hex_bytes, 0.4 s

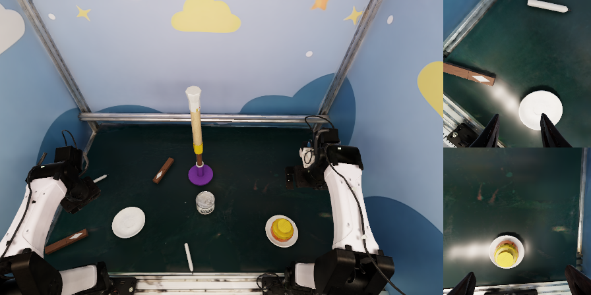R 281 654 393, 0 96 28, 100 0 0, 98. L -434 719 355, -19 96 18, 68 0 73, 48. Camera 885, 2 77 64, 100 -2 0

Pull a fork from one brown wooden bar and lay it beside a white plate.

80080080080080080001F7E670393490B7FA46383C
